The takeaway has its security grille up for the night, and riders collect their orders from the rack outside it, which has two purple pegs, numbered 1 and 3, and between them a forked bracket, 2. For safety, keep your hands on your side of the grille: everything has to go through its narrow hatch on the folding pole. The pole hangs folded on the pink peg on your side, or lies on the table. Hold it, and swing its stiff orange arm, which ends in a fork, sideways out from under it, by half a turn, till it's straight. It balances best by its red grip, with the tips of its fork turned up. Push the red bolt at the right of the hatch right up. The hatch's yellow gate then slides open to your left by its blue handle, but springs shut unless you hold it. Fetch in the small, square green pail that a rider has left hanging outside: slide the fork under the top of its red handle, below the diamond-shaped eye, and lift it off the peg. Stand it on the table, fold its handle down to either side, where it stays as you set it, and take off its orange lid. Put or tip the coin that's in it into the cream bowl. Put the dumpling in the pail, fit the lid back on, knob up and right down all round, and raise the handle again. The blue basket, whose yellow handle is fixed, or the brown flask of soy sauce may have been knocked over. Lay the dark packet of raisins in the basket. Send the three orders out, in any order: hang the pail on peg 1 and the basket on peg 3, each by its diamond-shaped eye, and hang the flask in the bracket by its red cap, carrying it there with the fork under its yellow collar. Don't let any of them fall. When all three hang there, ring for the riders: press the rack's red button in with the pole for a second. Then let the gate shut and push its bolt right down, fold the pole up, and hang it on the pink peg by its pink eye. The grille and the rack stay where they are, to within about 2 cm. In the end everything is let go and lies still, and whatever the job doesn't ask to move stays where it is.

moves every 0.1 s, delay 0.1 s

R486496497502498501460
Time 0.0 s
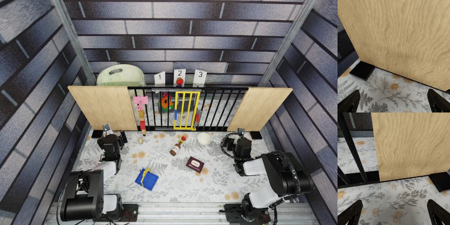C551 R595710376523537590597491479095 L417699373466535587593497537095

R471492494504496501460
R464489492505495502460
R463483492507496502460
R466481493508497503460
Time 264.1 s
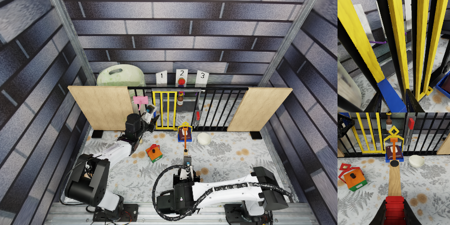C551 R515679319508545589600496493023 L480675390550521584582517446034

R497493514500498503490 L485498498502494502500
R497491515500498504490 L485498498502494502500
R496490515501497504490 L485498498501494502500
R495491515501498504490 L485498498502495502500
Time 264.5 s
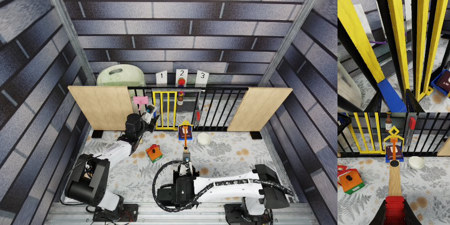C551 R516680324509546588600494494023 L480675390550521584582517446034

R494491515501498504490 L485498498502494502500
R494491515501498505490 L485498498501494502500
R494490515501498505490 L485498498502494502500
R495489515502498506490 L485498498502494502500
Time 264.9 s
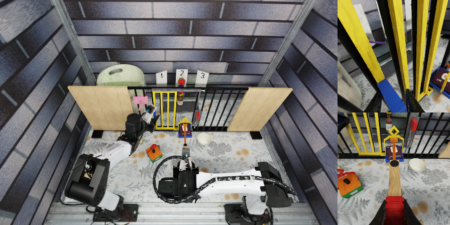C551 R516680328509546588600493494023 L480675390550521584582517446034

R493489515502498506490 L485498498501494502500
R493490516502498506490 L485498498501494502500
R493489516501498506490 L485498498502494502500
R493489516501499507490 L485498498501494502500
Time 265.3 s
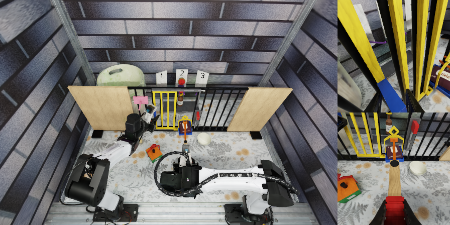C551 R516681332509546588599491495023 L480675390550521584582517446034

R492488516501498507490 L485498498502494502500
R492489515501498507490 L485498498501494502500
R492490515501498507490 L485498498501494502500
R491489516501498508490 L485498498502494502500
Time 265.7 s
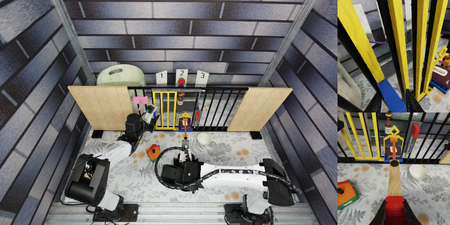C551 R517681338510545589599490494023 L480675390550521584582517446034

R490489516501498509490 L485498498501494502500
R490489516500498509490 L485498498502494502500
R489489516500498509490 L485498498502494502500
R489489517500497510490 L485498498502494502500
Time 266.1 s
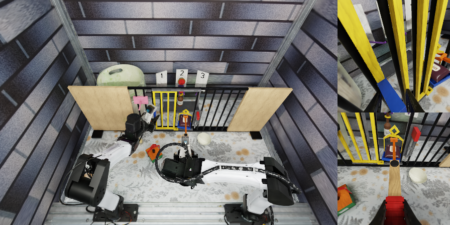C551 R517681343511545589599489494023 L480675390550521584582517446034

R488489517500497510490 L485498498501494502500
R488489517500497510490 L485498498501494502500
R486487517500497511490 L485498498501494502500
R486487518501497511490 L485498498501494502500
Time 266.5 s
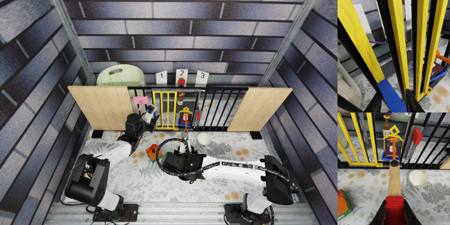C551 R518681347512545588599488493023 L480675390550521584582517446034

R487488519501497511490 L485498498502494502500
R489489518501498510490 L485498498501494502500
R491490517500499509490 L485498498501494502500
R491488513501500509490 L485498498502494502500
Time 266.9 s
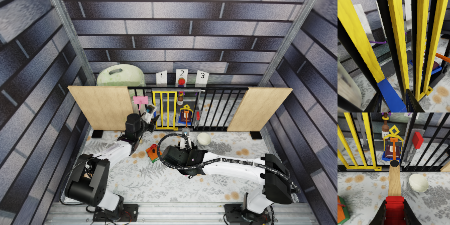C551 R519681352513546588599488492023 L480675390550521584582517446034

R490486510501501510490 L485498498502494502500
R488483508501501510490 L485498498502495502500
R488481508501502510490 L485498498501494502500
R488481509502504510490 L485498498501494502500
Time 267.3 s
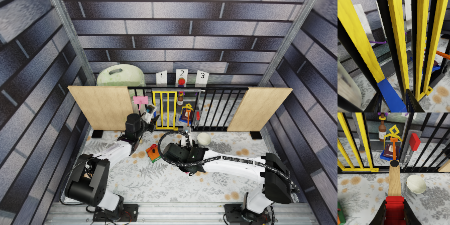C551 R520680354515546587599487490023 L480675390550521584582517446034

R490482510502505510490 L485498498502494502500
R491483512502506509490 L485498498501494502500
R492482514502507508490 L485498498501494502500
R493480518503508508490 L485498498501494502500
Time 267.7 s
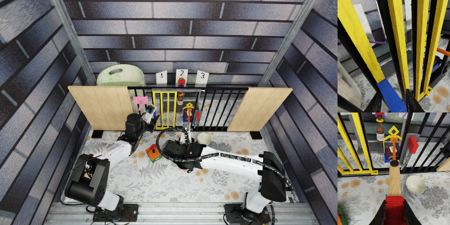C551 R520678355518547586598487486023 L480675390550521584582517446034

R493480519504508508490 L485498498502494502500
R494483516504506508490 L485498498502494502500
R494484515504505507490 L485498498501495502500
R493484514504504507490 L485498498501494502500
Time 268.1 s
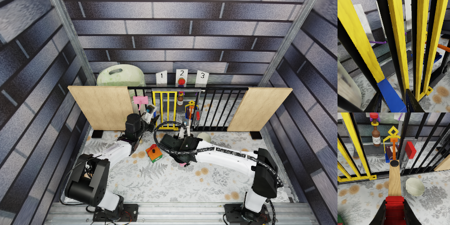C551 R520676359524548584597488480023 L480675390550521584582517446034

R492484515505504508490 L485498498502494502500
R492484515505504508490 L485498498502495502500
R492485513505504507490 L485498498502494502500
R491484513505504507490 L485497498502494502500
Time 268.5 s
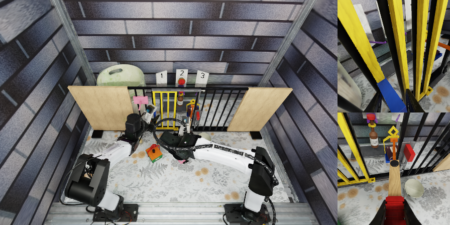C551 R520675362527548583596488476023 L480675390550521584582517446034

R492484513505503507490 L485498498502494502500
R493486511505503507490 L485498498501494502500
R494486509505502507490 L485498498501495502500
R493487508505501507490 L485498498502494502500
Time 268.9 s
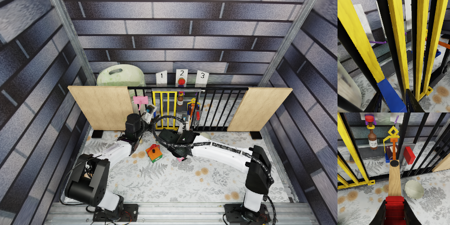C551 R520674363528548583596488474023 L480675390550521584582517446034

R492487508505501507490 L485498498502494502500
R492487508505501507490 L485498498502494502500
R492487508505501508490 L485498498502494502500
R492488507505501507490 L485498498502494502500
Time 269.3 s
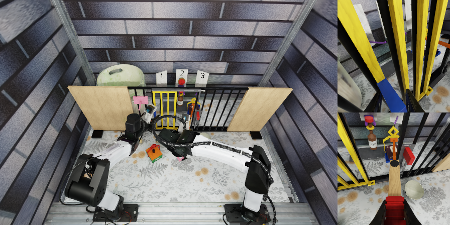C551 R520674364528548583596488474023 L480675390550521584582517446034

R493492505504501505490 L485498498501494502500
R495495503503500504490 L485498498502495502500
R497498501 L485498498502494502500
L485498498501494502500
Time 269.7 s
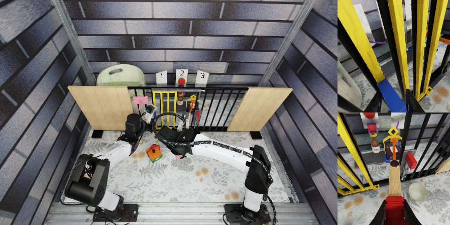C551 R518671365527546585596495473023 L480675390550521584582517446034

L485498498501494502500
R501502499 L485498498502495502500
R501502499 L485498498501494502500
R502502499 L485498498501494502500
R502502498 L485498498501494502500
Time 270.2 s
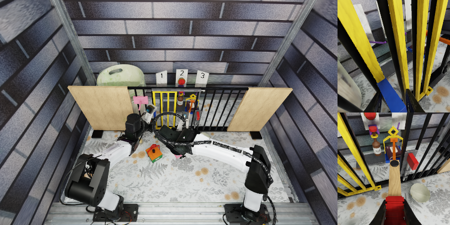C551 R517671366526546585596496473023 L480675390550521584582517446034

R502502499 L485498498502494502500
L485498498502495502500
L485498498502494502500
L485498498501494502500
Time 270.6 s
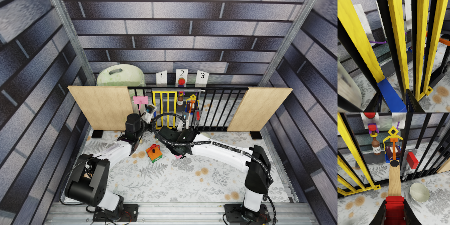C551 R518672366526546585596495473023 L480675390550521584582517446034

L485498498502494502500
L485498498501494502500
L485498498501495502500
L485498498501495502500
L485498498502494502500
R500499499500501500490 L485498498502494502500
R500499499500502500490 L485498498501494502500
R500498499500503500490 L485498498501494502500
R499498500500504500490 L485498498502494502500
R497498502500504500490 L485498498502495502500
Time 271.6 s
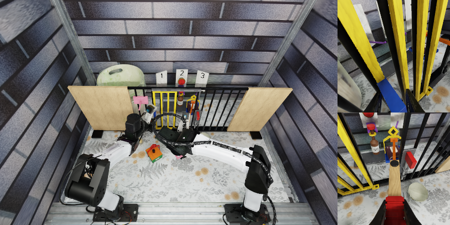C551 R518671365527546584596495472023 L480675390550521584582517446034

R497503503500504499490 L485498498501494502500
R497508505500504498490 L485498498501494502500
R498508507500504497490 L485498498502494502500
R498506510500504498490 L485498498502494502500
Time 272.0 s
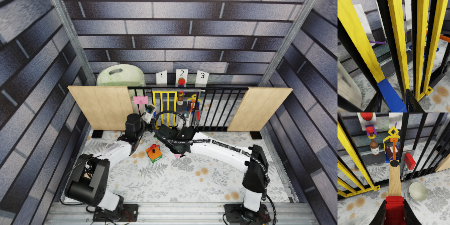C551 R518670366529547584595496469023 L480675390550521584582517446034

R499504512501504499490 L485498498502494502500
R499504510501503499490 L485498498501494502500
R498505506501503498490 L485498498501494502500
R496505504 L485498498502494502500
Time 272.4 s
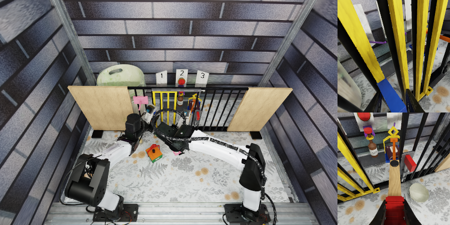C551 R518670368531547583594497467023 L480675390550521584582517446034

R496505503 L485498498502494502500
R498505502 L485498498502495502500
R498505502 L485498498501495502500
R498504502 L485498498502494502500
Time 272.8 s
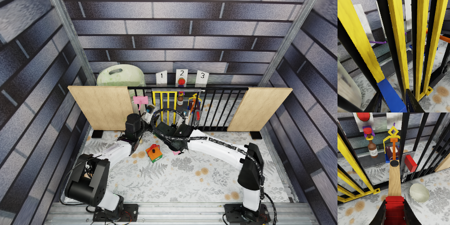C551 R518670368532547583594497466023 L480675390550521584582517446034

R498503501 L485498498501494502500
L485498498502495502500
L485498498501494502500
L485498498501494502500
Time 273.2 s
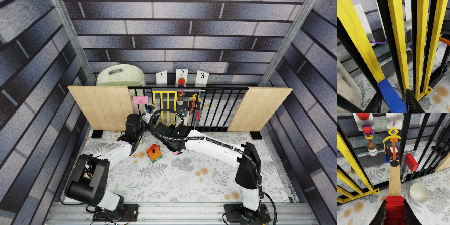C551 R517672369533546582594495465023 L480675390550521584582517446034

L485498498501494502500
L485498498502494502500
L485498498502494502500
R498501502 L485498498501494502500
R497502504 L485498498501494502500
R497503504 L485498498502494502500
R497504503 L485498498502494502500
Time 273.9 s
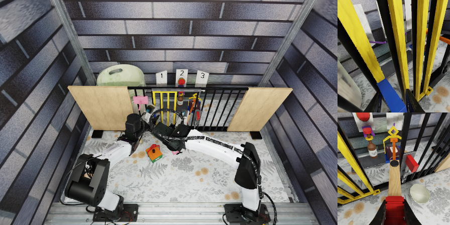C551 R517671369533545583594496465023 L480675390550521584582517446034

R498503502 L485498498501495502500
R498502504 L485498498501494502500
R498501506500501501490 L485498498501494502500
R498501505 L485498498501494502500
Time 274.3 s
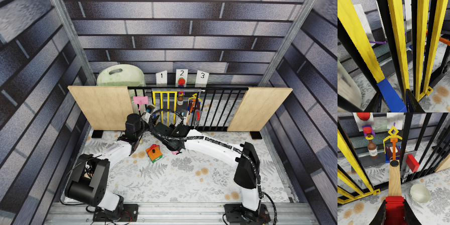C551 R517672370533546583593495465023 L480675390550521584582517446034

R499501504 L485498498502494502500
R501503502 L485498498502494502500
R501502501 L485498498502494502500
R501503501 L485498498501494502500
R501503501 L485498498501494502500
R500502501 L485498498502494502500
R500502500 L485498498501494502500
R499502500 L485498498501494502500
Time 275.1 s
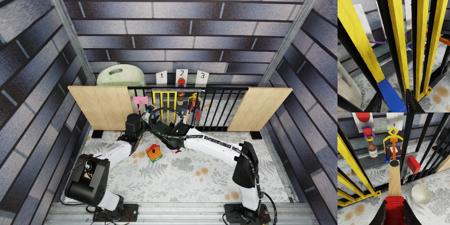C551 R517672371534545582593496464023 L480675390550521584582517446034

R499502500 L485498498501494502500
R499502500 L485498498501494502500
R499502500 L485498498502494502500
L485498498502494502500
L485498498501495502500
R499502503 L485498498501494502500
R500502506 L485498498502494502500
R500503508500501500490 L485498498502494502500
R500503509500502500490 L485498498501495502500
R499502507 L485498498501494502500
R498499507 L485498498502494502500
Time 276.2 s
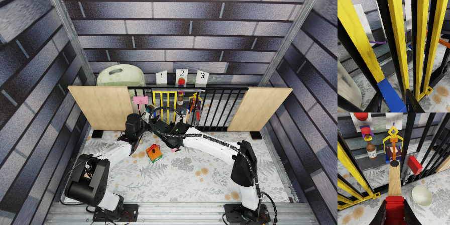C551 R517673373536545582593495462023 L480675390550521584582517446034

R499496507500501502490 L485498498502494502500
R499496506 L485498498502494502500
R499497504 L485498498501494502500
R499498501 L485498498501494502500
